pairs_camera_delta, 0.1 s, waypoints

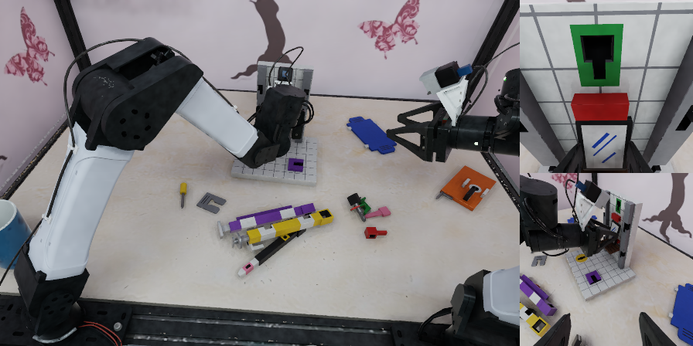R 256 -85 607, -77 -18 61, 59 -55 59, 59. L 52 -151 776, 12 -51 85, 99 13 -7, 39. Camera 543, 3 -72 -69

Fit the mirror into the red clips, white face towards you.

R: position x=+0 y=+0 z=+0 rotation rx=+0.0 ry=+0.1 rz=+0.1 grip=+1 | L: position x=-1 y=-12 z=-11 rotation rx=+1.0 ry=+0.7 rz=-0.7 grip=-39
